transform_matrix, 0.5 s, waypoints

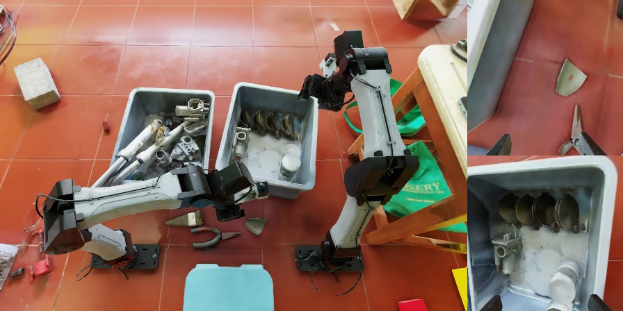R 407 -240 260, 30 29 -91, -14 -93 -34, 71. L 125 -29 147, 14 -40 -91, -98 -19 -7, 57. Camera -121 -12 903, 47 0 -88, 1 -100 1
right matrix: 0.942 -0.140 0.304 0.407 -0.232 -0.928 0.290 -0.240 0.241 -0.344 -0.907 0.260; gripper: 0.071
left matrix: 0.141 -0.980 0.140 0.125 -0.897 -0.187 -0.402 -0.029 0.420 -0.069 -0.905 0.147; gripper: 0.057

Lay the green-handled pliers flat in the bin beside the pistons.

right matrix: 0.943 -0.141 0.303 0.407 -0.232 -0.928 0.291 -0.240 0.240 -0.344 -0.908 0.260; gripper: 0.072
left matrix: -0.068 -0.998 -0.004 0.071 -0.934 0.065 -0.352 0.015 0.351 -0.020 -0.936 0.094; gripper: 0.056
